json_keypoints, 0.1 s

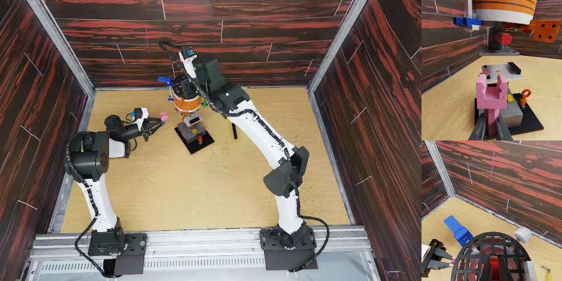R 475 47 357, 77 47 -43, 53 -85 0, 8. L 449 166 137, 36 -93 0, -93 -36 0, 13. Camera -108 -8 936, 50 -3 -86, -3 -100 1
{"right": {"points": [382.9, -10.3, 408.9, 467.3, 58.6, 356.7, 482.1, 34.8, 356.7]}, "left": {"points": [405.3, 277.8, 137.4, 433.1, 159.9, 137.1, 464.0, 171.9, 137.2]}}

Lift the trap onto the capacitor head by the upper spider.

{"right": {"points": [382.3, -12.4, 403.9, 470.0, 54.3, 355.4, 480.6, 37.3, 355.3]}, "left": {"points": [405.3, 277.9, 137.5, 439.3, 162.3, 137.2, 457.9, 169.5, 137.3]}}
